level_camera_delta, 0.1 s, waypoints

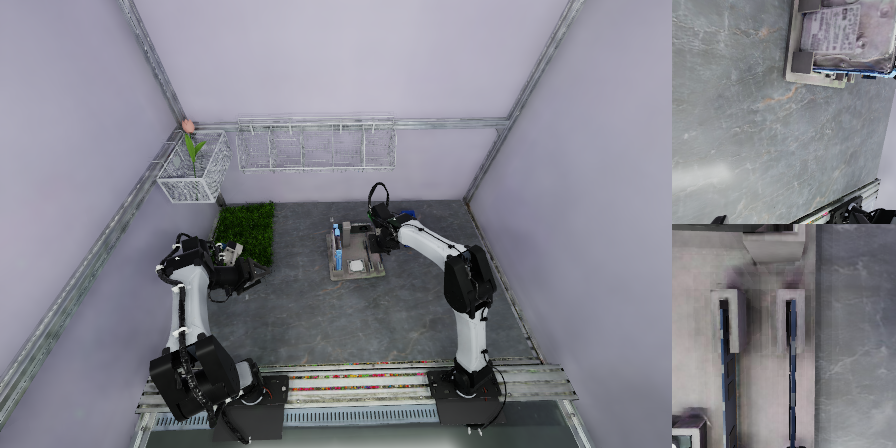R 166 813 550, -4 94 34, 99 0 11, 3. L -219 686 364, 64 67 38, 64 -74 20, 51. Camera 889, 0 77 63, 100 0 0

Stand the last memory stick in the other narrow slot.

R500510496500500500497 L500500500499500500501
